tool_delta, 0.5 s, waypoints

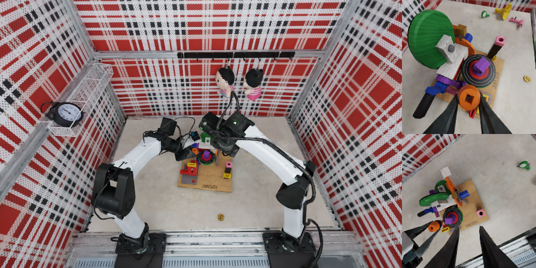R 105 606 437, 13 88 45, 85 13 -51, 36. L -41 706 475, 68 71 19, 27 1 -96, 36. Camera 880, 0 77 64, 100 0 0

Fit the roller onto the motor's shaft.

R500500500500500500501 L494501505500500499497
